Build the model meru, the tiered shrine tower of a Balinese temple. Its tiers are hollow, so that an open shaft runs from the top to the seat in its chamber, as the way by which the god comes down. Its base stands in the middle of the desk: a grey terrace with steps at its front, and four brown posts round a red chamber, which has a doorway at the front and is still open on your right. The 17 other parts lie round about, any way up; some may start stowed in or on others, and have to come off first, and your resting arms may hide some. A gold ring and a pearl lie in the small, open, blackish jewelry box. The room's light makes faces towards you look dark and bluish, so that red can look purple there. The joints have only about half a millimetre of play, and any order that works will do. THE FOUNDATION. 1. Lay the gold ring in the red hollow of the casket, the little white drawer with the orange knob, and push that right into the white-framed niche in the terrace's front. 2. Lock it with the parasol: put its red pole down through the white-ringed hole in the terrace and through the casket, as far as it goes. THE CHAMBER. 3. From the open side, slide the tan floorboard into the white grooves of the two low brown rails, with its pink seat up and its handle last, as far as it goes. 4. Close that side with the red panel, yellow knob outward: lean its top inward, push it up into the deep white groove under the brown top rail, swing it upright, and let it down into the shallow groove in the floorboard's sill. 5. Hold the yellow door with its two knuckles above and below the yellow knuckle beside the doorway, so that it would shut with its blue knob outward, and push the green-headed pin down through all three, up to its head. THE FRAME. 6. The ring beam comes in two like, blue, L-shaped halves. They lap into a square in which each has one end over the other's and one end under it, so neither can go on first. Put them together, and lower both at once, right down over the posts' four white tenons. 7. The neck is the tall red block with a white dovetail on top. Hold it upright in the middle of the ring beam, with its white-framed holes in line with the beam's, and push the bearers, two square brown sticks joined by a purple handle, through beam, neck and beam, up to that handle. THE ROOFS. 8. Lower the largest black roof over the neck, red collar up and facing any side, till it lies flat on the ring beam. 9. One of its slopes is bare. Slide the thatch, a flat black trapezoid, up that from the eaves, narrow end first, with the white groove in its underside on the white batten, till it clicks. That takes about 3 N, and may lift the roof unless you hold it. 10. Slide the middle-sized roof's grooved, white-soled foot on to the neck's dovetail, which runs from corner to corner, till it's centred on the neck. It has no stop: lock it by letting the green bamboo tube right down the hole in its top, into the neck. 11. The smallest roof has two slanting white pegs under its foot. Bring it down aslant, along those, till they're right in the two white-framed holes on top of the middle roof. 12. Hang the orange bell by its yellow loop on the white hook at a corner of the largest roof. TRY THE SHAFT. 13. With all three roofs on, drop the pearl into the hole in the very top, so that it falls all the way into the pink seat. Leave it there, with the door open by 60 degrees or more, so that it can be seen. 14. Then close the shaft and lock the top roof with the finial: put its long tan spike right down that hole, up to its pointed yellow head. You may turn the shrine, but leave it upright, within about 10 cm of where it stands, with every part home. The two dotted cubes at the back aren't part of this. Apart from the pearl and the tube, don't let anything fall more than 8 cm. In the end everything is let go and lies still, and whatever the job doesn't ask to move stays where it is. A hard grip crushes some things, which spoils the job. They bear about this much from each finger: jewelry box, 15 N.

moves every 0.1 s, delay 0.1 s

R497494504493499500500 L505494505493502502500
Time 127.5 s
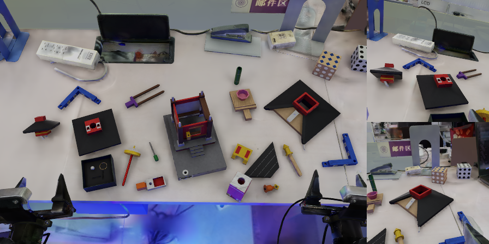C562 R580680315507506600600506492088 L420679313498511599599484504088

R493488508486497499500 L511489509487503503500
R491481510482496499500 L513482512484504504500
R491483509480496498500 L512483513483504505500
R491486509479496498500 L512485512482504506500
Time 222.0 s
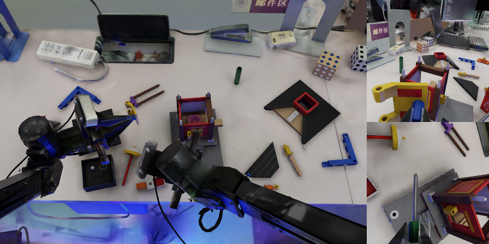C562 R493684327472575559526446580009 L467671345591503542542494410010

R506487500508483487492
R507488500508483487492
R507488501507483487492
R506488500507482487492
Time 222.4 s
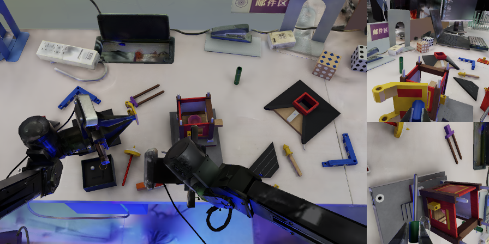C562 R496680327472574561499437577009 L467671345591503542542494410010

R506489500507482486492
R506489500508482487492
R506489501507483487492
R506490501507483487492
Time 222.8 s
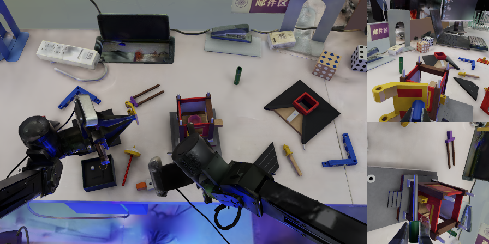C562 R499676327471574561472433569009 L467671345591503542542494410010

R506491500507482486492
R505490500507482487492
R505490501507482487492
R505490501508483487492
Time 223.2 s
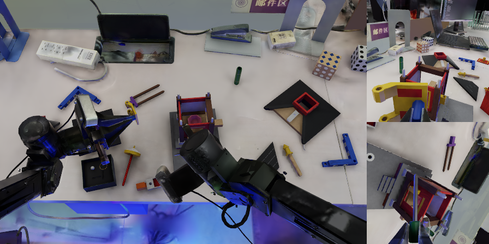C562 R502673327471574561448435555009 L467671345591503542542494410010

R505490501508483487492
R504490502508483487492
R504491502507483487492 L496507487501502500490
R503492502507484487492 L492514475
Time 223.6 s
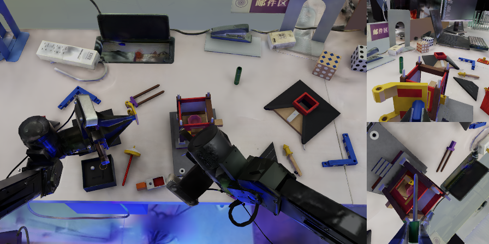C562 R504670327471573562428441537009 L467673344591503542542494409010

R502494501505488491492 L493511478501503500490
R501495502504489492492 L496510477501505500490
R501494502504489492492 L497515471501506500490
R501494502505489492492 L498518467501507500490
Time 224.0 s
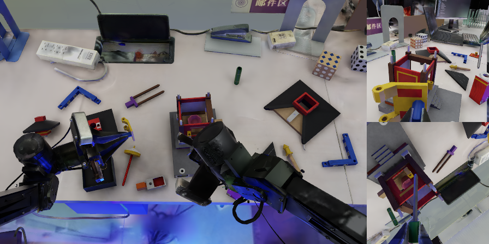C562 R506668328471573562417449522009 L465678334593503538538493408010

R501495503505488492492 L511515473503510500490
R500495504505488492492 L523515479503512500490
R500495504505488491492 L529515481502513500490
R499495504505488491492 L531514484502513500490
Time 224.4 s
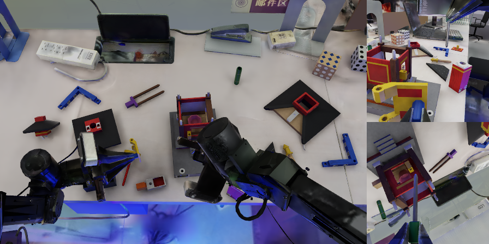C562 R507667329471573562410457508009 L472684325597501525525495403010

R499496504505488491492 L533513487502513500490
R498497505505488491492 L533512490502512499490
R497498506505488491492 L534512494502511499490
R497499508505488491492 L534513498502511499491
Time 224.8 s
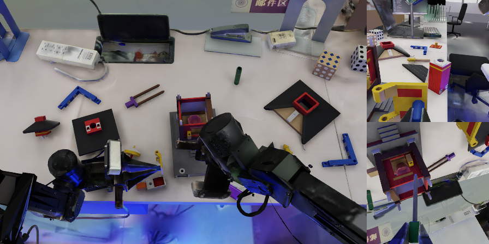C562 R507666330470573562406468493009 L485689321600500508508498400010

R497499508505489491492 L533514500501511499490
R493501513506488491492 L526513513500509500490
R489503517506487491492 L519510526500507500490
R489503518505488492492 L513510528499505500490
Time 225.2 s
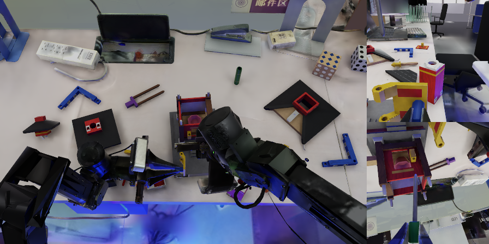C562 R506667335471573562404480478009 L496692326600499496496501400010

R487505520506488492492 L510512519498504501490
R486508522506489492492 L507512512498504501491
R487509521505490493492 L505512509498503501490
R490505516504492495492 L504510505
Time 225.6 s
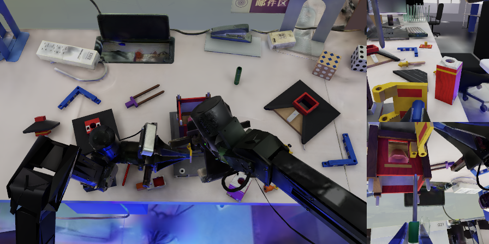C562 R502671342471573562407492465009 L499696333600499492492500400010

R492504512504494497492 L502506502
R492506509503495498492 L501504500
R493507508502496498492 L500503499
R495507507501497498492 L500503499
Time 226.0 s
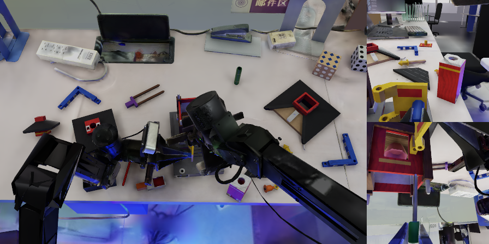C562 R500673345470572562408496460009 L499696333600499492492500400010

R496507506502497498492 L500503499
R495505506502497499492 L500503500
R495505506502497499492
R496505505
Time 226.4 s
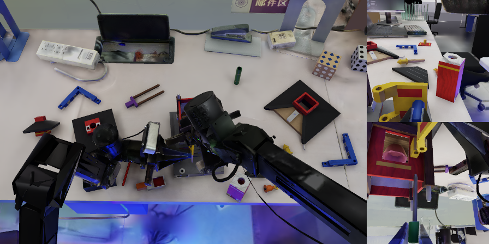C562 R500675347470572563409499458009 L500697333600500491491498400010

R497503503
R497502502
R498501502
R498501502
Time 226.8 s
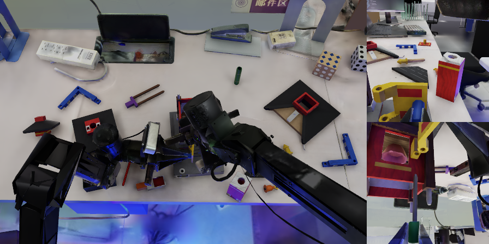C562 R499676347470572563410500457009 L500697333600500491491499400010

R498501501
R497501501
R498501501
hold
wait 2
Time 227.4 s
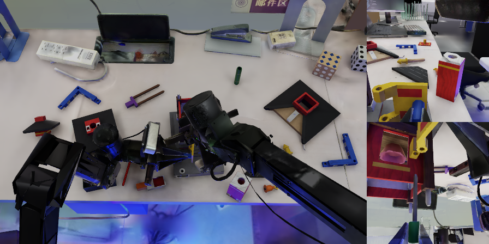C562 R499676348469572563410499456009 L500697333600500491491499400010

hold
R500501500 L499500503501500500490
R500502500499499499492 L499500505
R500503500 L499500505
R501503499 L498500506501499499490
R501503499 L498500507
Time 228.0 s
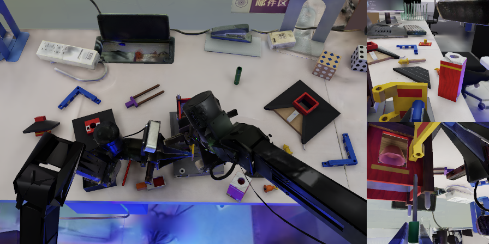C562 R499677348469572562410500456009 L500697335600499491491500400010

R501502499 L498499505
L499498503
L499499501
hold
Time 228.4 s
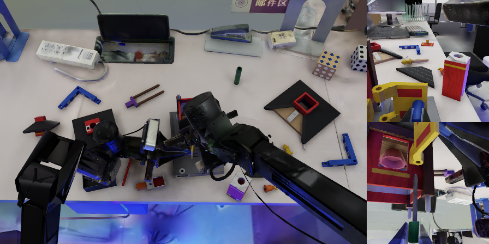C562 R499678347469573562410500456009 L499697336600499491491501400010

hold
hold
hold
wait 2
R499500499 L500500502
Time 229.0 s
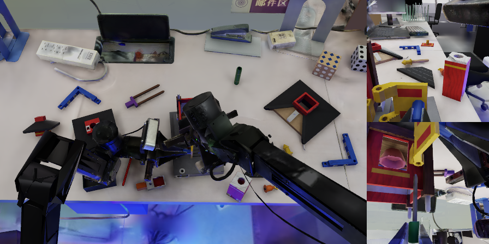C562 R499678347469573562410500456009 L499697336600499491491501400010

R499501499 L499500504
L499500505
R500501500501501500492 L499500505
R500502500 L500501504
L500501505
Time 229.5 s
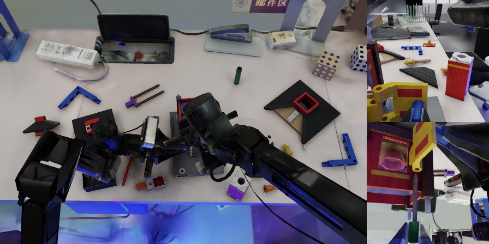C562 R499679347469572562410500456009 L499697338600499492492502400010

L500501503
hold
hold
hold
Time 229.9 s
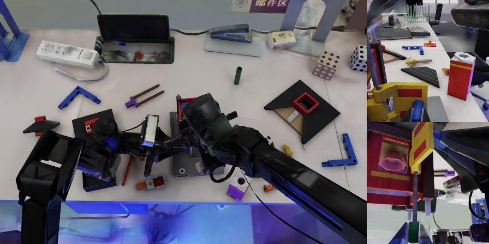C562 R499679347470572562410500456009 L499697339600499492492502400010

R500501500
R500502500
R500503500
R500503500
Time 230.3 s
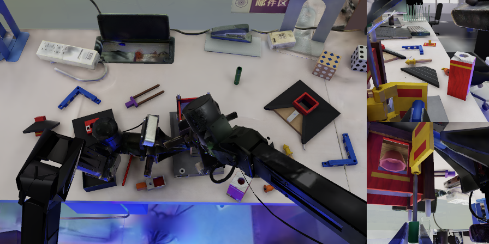C562 R499679347470572563410501456009 L499697339600499492492501400010

R501504500
R501504501
R501502501
hold
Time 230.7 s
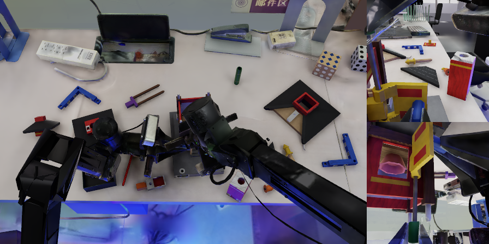C562 R499680347470572563410500456009 L499697339600499492492501400010

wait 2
R501502501501500500509 L500499500500501500509
R501504501
R501505501
R501505501
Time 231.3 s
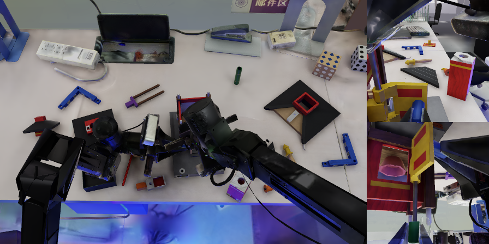C562 R499682347470572563410500456010 L499697339600499491491501400011

R501505501501500501500
R501505501
R500506501
R501507501
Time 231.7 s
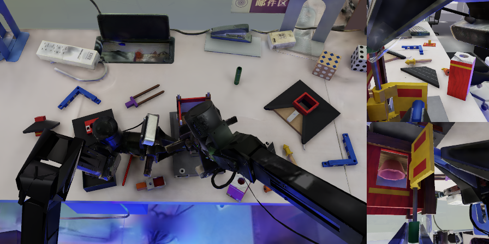C562 R499683347469571564410500456010 L499697339600499491491500400011

R501509500
R501510500
R501508500
R501506500
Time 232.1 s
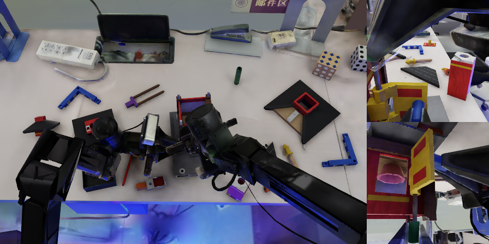C562 R499685347468570564410499456010 L499697339600499491491500400011

R501505500
R500504500
R501504500
R501502500
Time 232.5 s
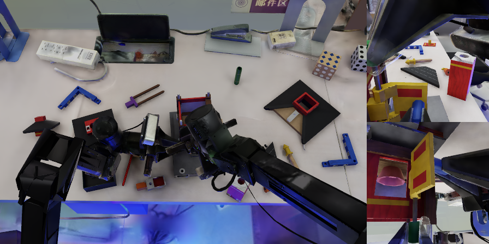C562 R499686347469570564410500456010 L499697339600499491491500400011

hold
hold
L500500499501500500514
L500500499501500500510
hold
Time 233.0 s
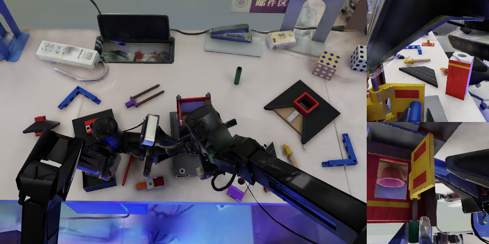C562 R499686347469571564410500456010 L499697338599499489489500401021

L500500504
L500500503
L500500503
L500500502
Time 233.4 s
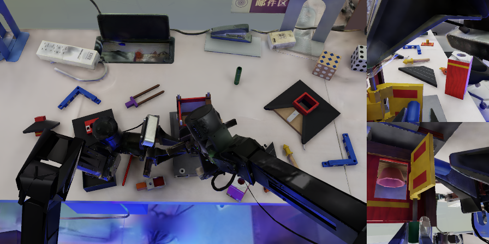C562 R499686347469571564410500456010 L499698338600499490490501400021

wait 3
R500502500
R500504500
R500506500
R499508500
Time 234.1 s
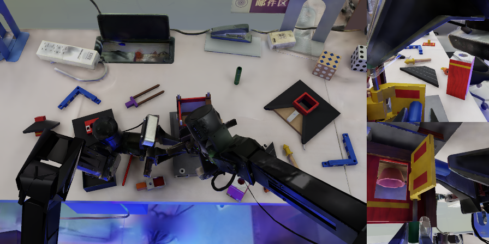C562 R499687347469571563410500456010 L499697339600499491491501400021

R499508500
R499507500
R499507500
R499507500
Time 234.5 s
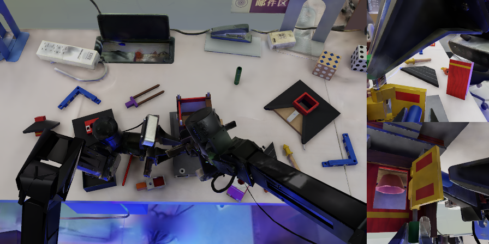C562 R499689347469571563410500456010 L499697339600499491491501400021

R499507500500499499500
R499507500
R499505500
R499503500
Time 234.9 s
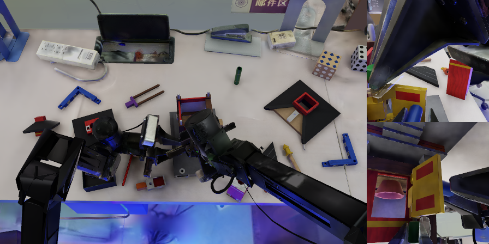C562 R499691347469571563411501455010 L499697339600499491491501400021

R499502500
hold
R499501500500500501514
R499501500500500501510
